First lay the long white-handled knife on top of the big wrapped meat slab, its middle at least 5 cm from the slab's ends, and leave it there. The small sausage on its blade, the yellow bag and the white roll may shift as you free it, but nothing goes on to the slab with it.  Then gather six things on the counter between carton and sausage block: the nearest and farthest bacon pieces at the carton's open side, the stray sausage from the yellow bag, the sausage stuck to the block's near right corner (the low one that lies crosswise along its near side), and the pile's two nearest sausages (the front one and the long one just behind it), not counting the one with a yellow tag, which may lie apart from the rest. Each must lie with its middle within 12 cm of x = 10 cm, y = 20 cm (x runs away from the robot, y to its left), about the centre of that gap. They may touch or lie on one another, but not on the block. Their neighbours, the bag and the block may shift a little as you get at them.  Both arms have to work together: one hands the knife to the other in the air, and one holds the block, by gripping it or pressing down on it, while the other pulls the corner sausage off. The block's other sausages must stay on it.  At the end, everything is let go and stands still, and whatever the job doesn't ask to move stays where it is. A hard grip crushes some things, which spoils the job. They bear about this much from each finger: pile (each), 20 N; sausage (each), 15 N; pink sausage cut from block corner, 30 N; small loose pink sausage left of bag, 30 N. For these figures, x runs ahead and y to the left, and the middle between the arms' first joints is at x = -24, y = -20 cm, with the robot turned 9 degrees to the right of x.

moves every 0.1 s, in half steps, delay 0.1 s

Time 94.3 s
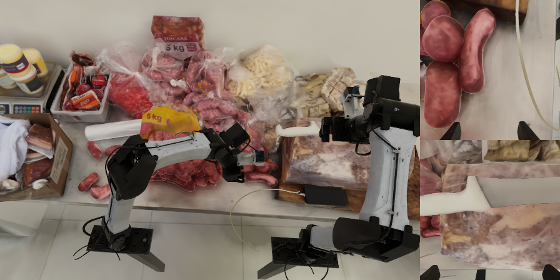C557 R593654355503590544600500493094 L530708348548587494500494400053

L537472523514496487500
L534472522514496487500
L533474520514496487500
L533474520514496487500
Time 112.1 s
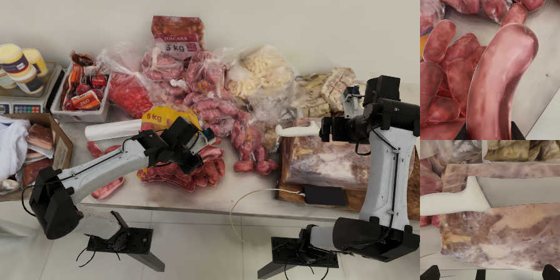C557 R593654355503590544600500493094 L479688352538586533565500424034

L322510504500436509500
L324510505500436509500
L328514503498438510500
L328514503500438509500
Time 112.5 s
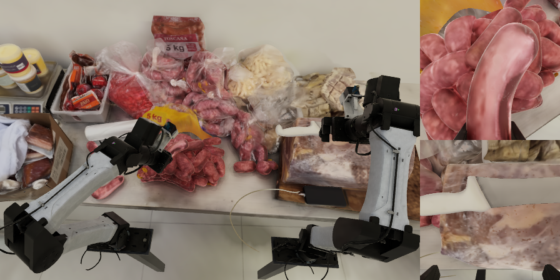C557 R593654355503590544600500493094 L455687354526586544585501448034

L328514508500438509500
L329520509501440508500
L333528514504442509500
L340546515504446509500
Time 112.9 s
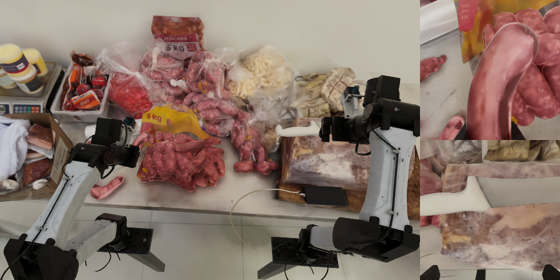C557 R593654355503590544600500493094 L422689357501586551599505491034

L350556522509452509500
L370576524510462508500
L388594524510472508500
L429614517508486507500
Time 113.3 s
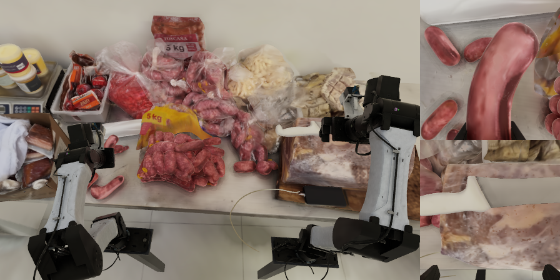C557 R593654355503590544600500493094 L401703357486587548598507516034

L457622513507496506500
L484608507506502504500
L494590507505504502500
L494554511509502505500
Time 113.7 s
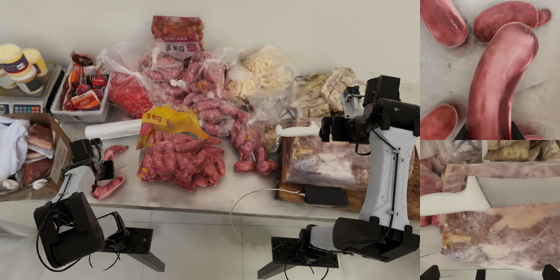C557 R593654355503590544600500493094 L399723355487589543598506517034

L497532512511502504500
L496512511509502505514
L498506505508502503510
L500506500503502501505
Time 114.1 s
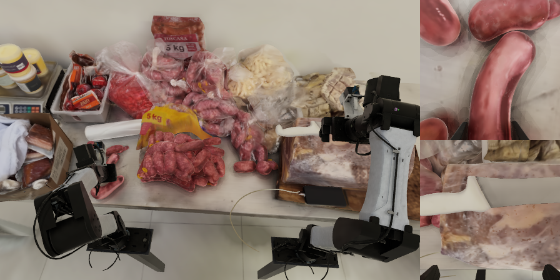C557 R593654355503590544600500493094 L398724358486587547598507517045

L503512492
L504514489
L504514489
L503514488
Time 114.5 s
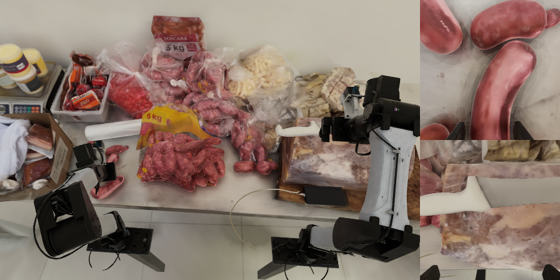C557 R593654355503590544600500493094 L398724358486587548598507516045

L502510490
L502506495
hold
hold
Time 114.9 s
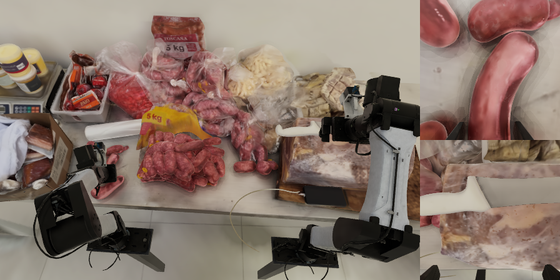C557 R593654355503590544600500493094 L398725357486587547598507516045

L506494484492498497500
L513484470486496493500
L506442475488484492504
L495398489493474494500
L483366510499454494521
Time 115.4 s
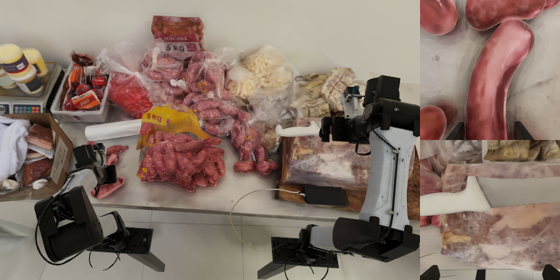C557 R593654355503590544600500493094 L398716356486588545597504522052

L480360514501440493519
L481372511499428487531
L478380510498422486522
L456394509497416484519
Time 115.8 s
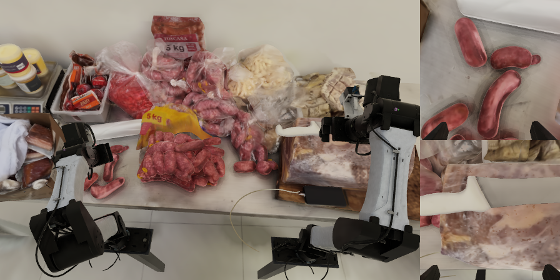C557 R593654355503590544600500493094 L395693363478587545587497549089

L437408506497414484508
L416422499497410484500
L399430495497408484500
L391432497498408486500
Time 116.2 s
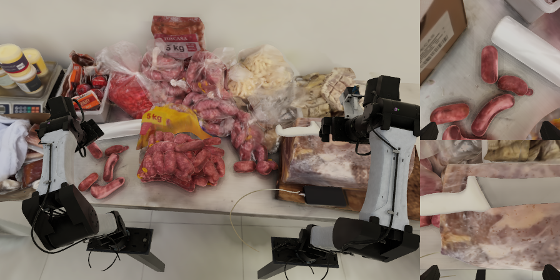C557 R593654355503590544600500493094 L382680368470589535560490579094

L391434501501410487500
L393444511501416488500
L394454517500422489500
L416470514499438492500
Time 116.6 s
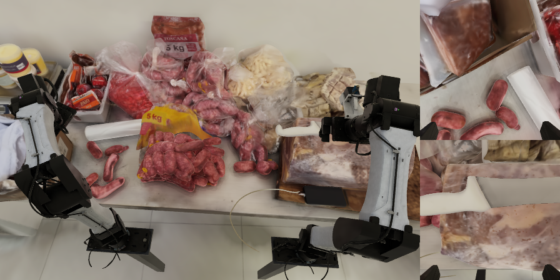C557 R593654355503590544600500493094 L366672374465590526528484595094

L437482506498452495500
L473490488495470498500
L487488482496480500500
L495490478495486502500
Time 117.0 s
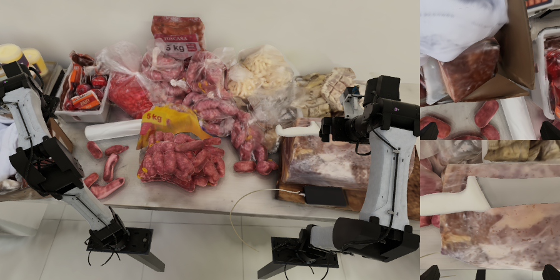C557 R593654355503590544600500493094 L358671377464591521512483598094

L494488483495490502500
L493486484495490504500
L492486486495492504500
L492492488495494504500
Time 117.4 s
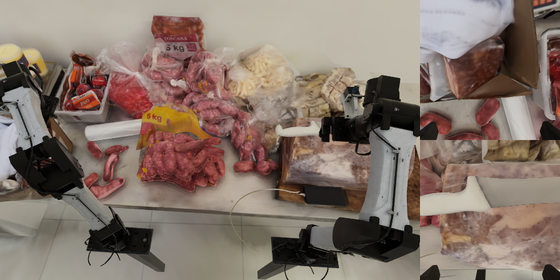C557 R593654355503590544600500493094 L358670376463591519509483598094

L496498491496496502500
L498502495
hold
hold
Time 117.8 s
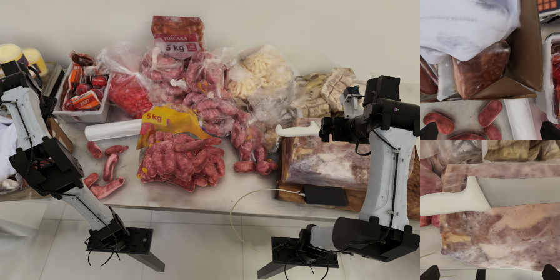C557 R593654355503590544600500493094 L358670375463591516508485599094

hold
hold
L484508503501502497500
L468516506500504491500
L440540507501502488500
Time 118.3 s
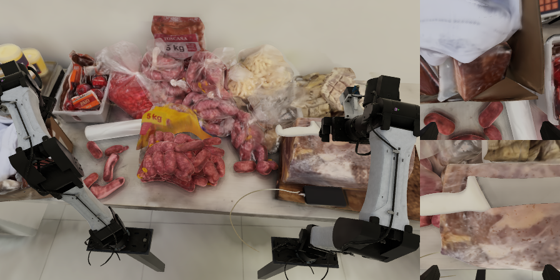C557 R593654355503590544600500493094 L355670374462591516506485599094

L426560511501502487500
L447574513501504488500
L466572522503508492500
L487560524505510496500
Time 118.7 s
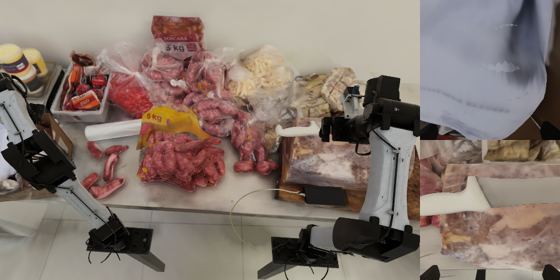C557 R593654355503590544600500493094 L344682374467594512501487599094

L494558520503510497500
L497550519502508495500
L499542513502508495500
L500528511503506497500
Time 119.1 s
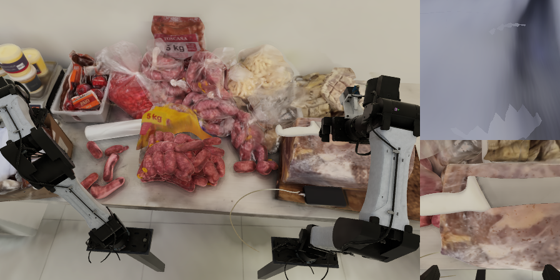C557 R593654355503590544600500493094 L343687375468594513503487599094

L505520506503506497500
L508516507501506497500
L508514507500506496500
L509514505500506496500
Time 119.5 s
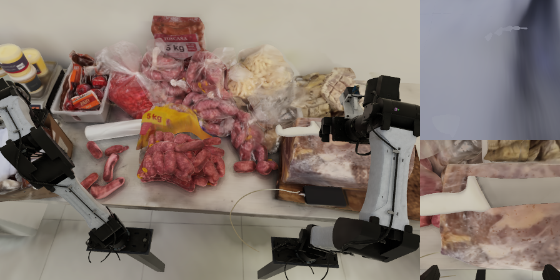C557 R593654355503590544600500493094 L342688376468594513503487599094

L509514505500506496500
L509514505500506496491
L506510504501504497491
L504506505501502497482
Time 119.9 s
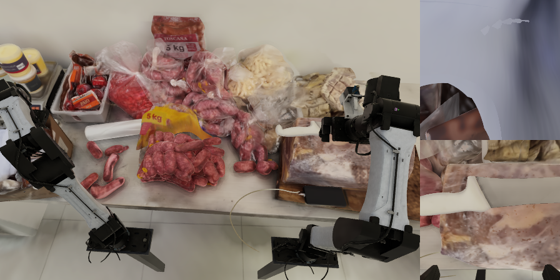C557 R593654355503590544600500493094 L343689376469594514504487599084

L503502503502502499482
L503500501500502500482
L503502501500500500482
L503500501500500500491
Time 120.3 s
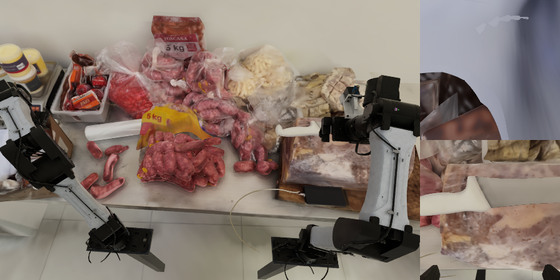C557 R593654355503590544600500493094 L343689376469594514505487599081

L502500499499500498491
L506496493498500496491
L510492489496500495490
L515472484493500494490
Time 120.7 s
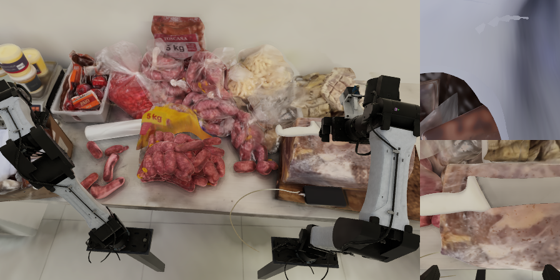C557 R593654355503590544600500493094 L343689376469594514505487599081

L519452478492498493490
L528420479494498496490
L538394478497496497490
L554380484502496499490
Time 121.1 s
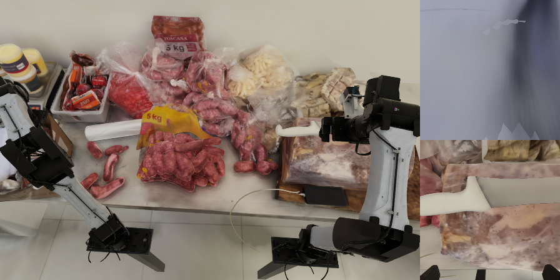C557 R593654355503590544600500493094 L346681374473596511505490599081

L565374493504496505490
L560396497505498506490
L552412494505496506490
L529432487506494508490
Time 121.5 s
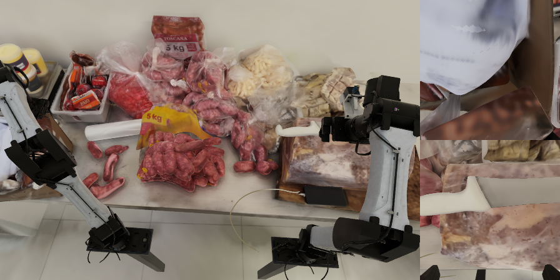C557 R593654355503590544600500493094 L354672376474596512508489599081

L512442483507492510490
L502450484507492510490
L499448487508492512490
L497448488508494514490
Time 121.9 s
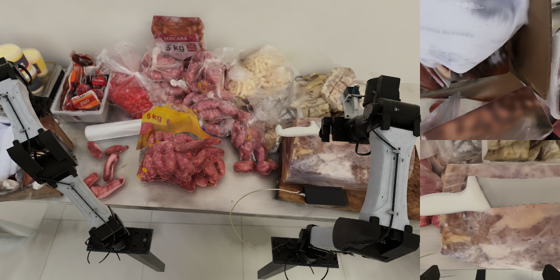C557 R593654355503590544600500493094 L356671375476596511507491599081

L496448491510494513490
L497452493508494514490
L498462495507496510490
L498478496503498507490
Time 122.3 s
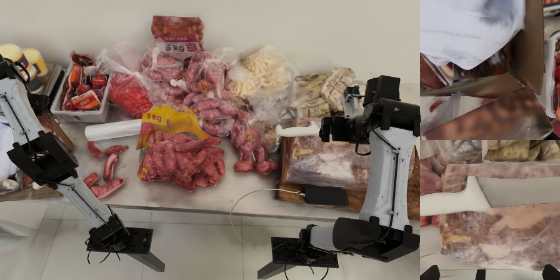C557 R593654355503590544600500493094 L355664374470594514505486599081

hold
L498508501
L499510503
L499510503
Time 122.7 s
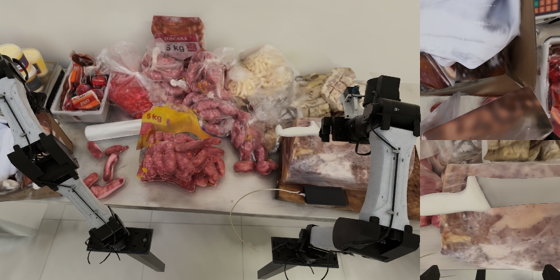C557 R593654355503590544600500493094 L355663374469594514504486599081

L499510503
L499510503
L499510503
L499510503
L499508503
L499506503
L499504503
L499504503
L499504503
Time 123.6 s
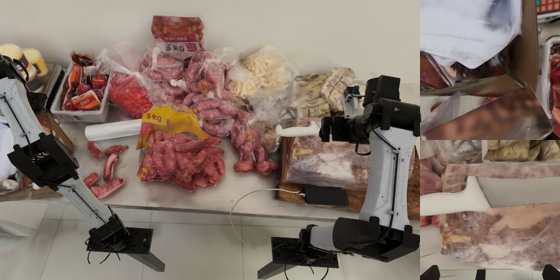C557 R593654355503590544600500493094 L355664374469594514504487599081

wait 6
L512508503503502501490
L524512505506504504490
L570528495508510503490
L608520482512514508490
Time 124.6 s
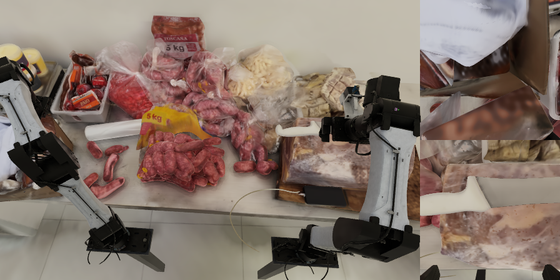C557 R593654355503590544600500493094 L359673374473596511507491599081

L635514483518518510490
L640516494519518509490
L631530509519516509490
L629546514516514506490
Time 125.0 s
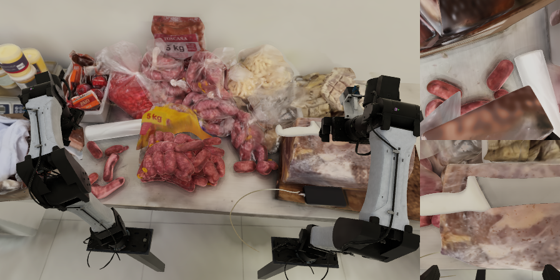C557 R593654355503590544600500493094 L385681371474595517523489597081

L625554520518514505490
L621552524521514504490
L585568523522508505490
L554586522521502504490
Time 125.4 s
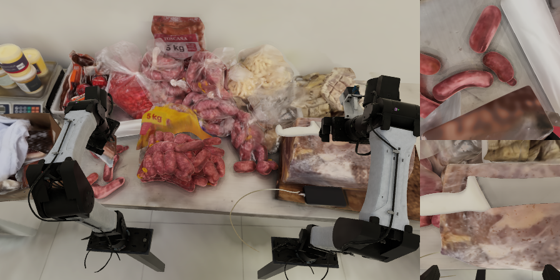C557 R593654355503590544600500493094 L409695372478595522538488592081

L518606511517496503490
L497614508512492503490
L491600509509492505490
L492586510506494504490
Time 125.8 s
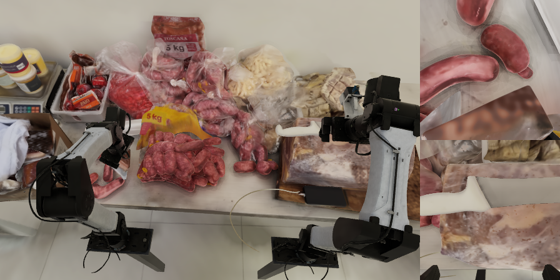C557 R593654355503590544600500493094 L411718368477595520537489592081

L493550514508494503490
L493524514508496503490
L493504514508496503515
L493498510506496504515
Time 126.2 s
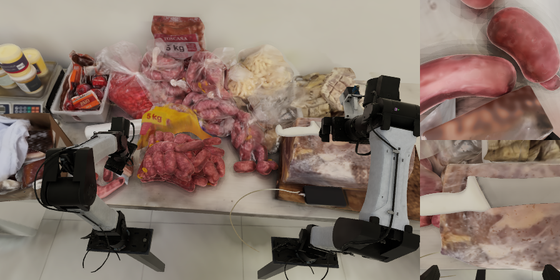C557 R593654355503590544600500493094 L411723370477595522537487592083

L495500502503496503511
L495502494
L497504488
L497504488
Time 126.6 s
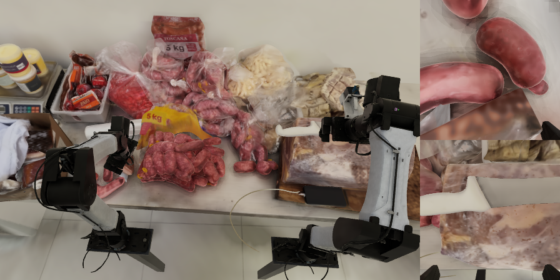C557 R593654355503590544600500493094 L411723371476594525537485592094

L497504488
L498502490
L499500492
L499500494
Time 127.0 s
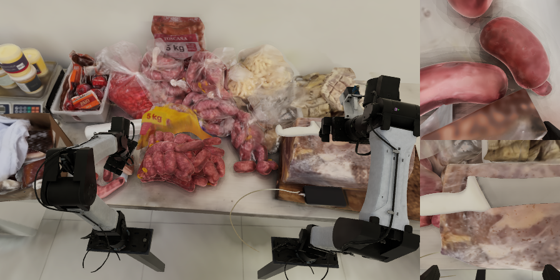C557 R593654355503590544600500493094 L410723370475594524536486592094

L500500496
hold
hold
hold
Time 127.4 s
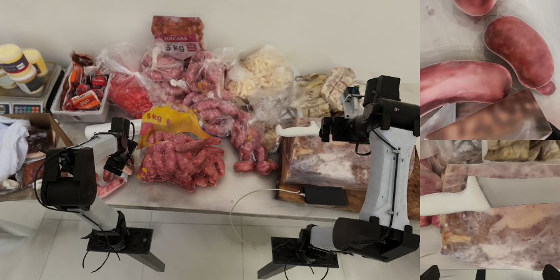C557 R593654355503590544600500493094 L410723370475594523536487593094

hold
hold
L503488483494498501500
L506476464487498499500
L517440455487498499500
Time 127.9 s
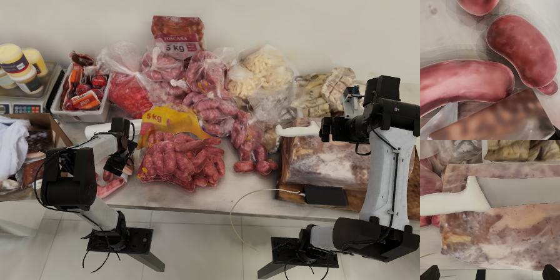C557 R593654355503590544600500493094 L411722367475595520535490593094

L528404455490500498500
L519380460489496494500
L505372463482490490500
L462382473475474487500
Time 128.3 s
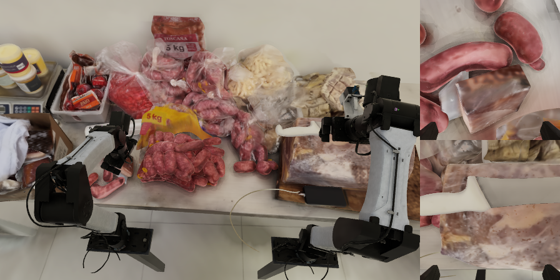C557 R593654355503590544600500493094 L414705365476595519535490593094

L427392480468462484500
L395416471471458485495
L386440457475462487495
L385460431480470494489
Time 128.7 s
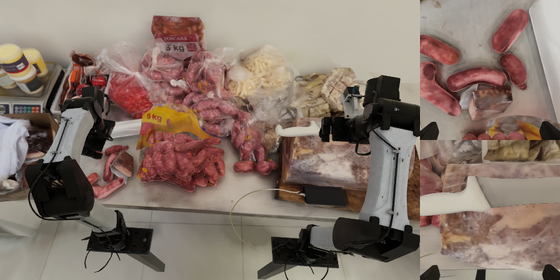C557 R593654355503590544600500493094 L394687363476597506507496600088

L383464426486474498492
L377468426490472502489
L368464430493470510493
L366470442495466513494
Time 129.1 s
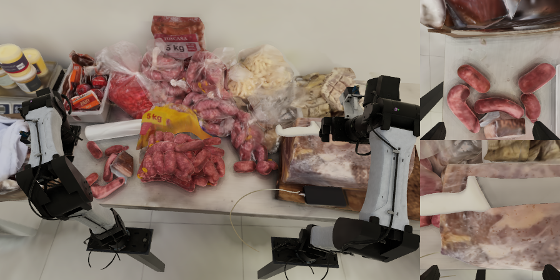C557 R593654355503590544600500493094 L372682351474596497485499599076

L368478450493464514500
L395488466493470510500
L418492480494478507500
L455496492495490504500
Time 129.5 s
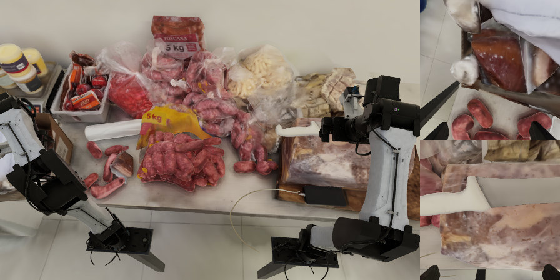C557 R593654355503590544600500493094 L356680345470595490468500595074

L477496497
L489498500
L492498501
L492498501
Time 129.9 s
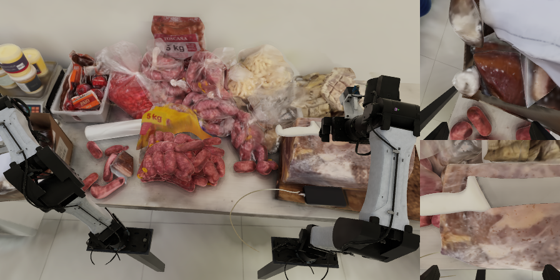C557 R593654355503590544600500493094 L355680344469595489467500595074

L492498501
L492498501
L494500501
hold
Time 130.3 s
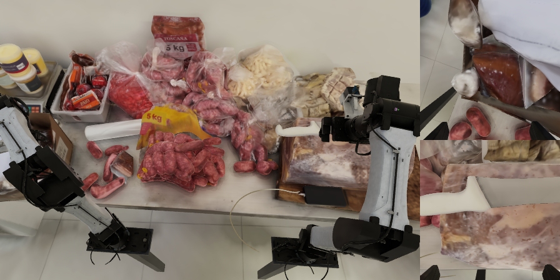C557 R593654355503590544600500493094 L354679345469594489467500594074

hold
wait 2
L481508502497502503500
L463518506493506508500
L442544507488506508500
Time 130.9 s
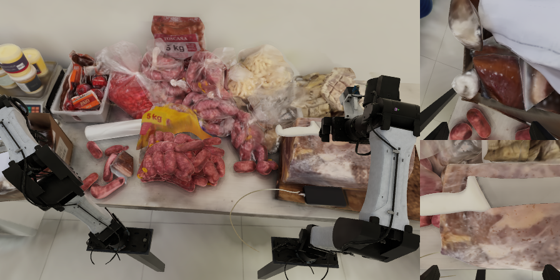C557 R593654355503590544600500493094 L352681344469594486468503595074

L425566508486506508500
L431578503487504506500
L441580496491504504500
L461572491495504502500
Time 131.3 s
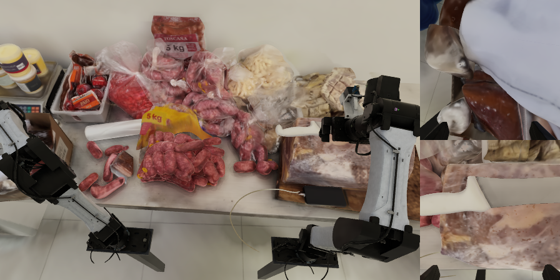C557 R593654355503590544600500493094 L342692344468593480469510594074

L472562491
L479556492
L482554495501502502500
L486544498
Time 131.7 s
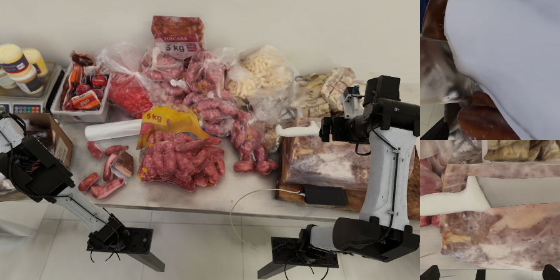C557 R593654355503590544600500493094 L340699341468592479469511594074

L489536500
L495526502
L497520503
L499520503
